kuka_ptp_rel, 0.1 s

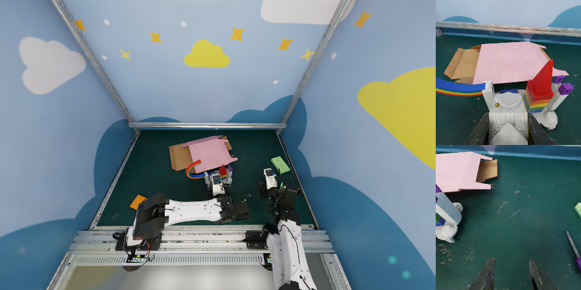R joints -17 38 16 -13 -28 -17, 256 -306 112, 83 22 -51, 24 -97 -2, 34. L joints -80 122 94 -66 -72 -94, 233 -53 153, 93 20 -31, 22 -98 1, 38. Camera -52 -56 800, 63 -2 -78, -1 -100 2

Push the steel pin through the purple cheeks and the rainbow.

R: PTP_REL {A1 -3.11, A2 2.10, A3 0.58, A4 -0.74, A5 -2.65, A6 -3.69}
R: GRIP(34.1)
L: PTP_REL {A1 0.50, A2 0.60, A3 0.32, A4 0.17, A5 -0.05, A6 -0.12}
L: GRIP(0.0)
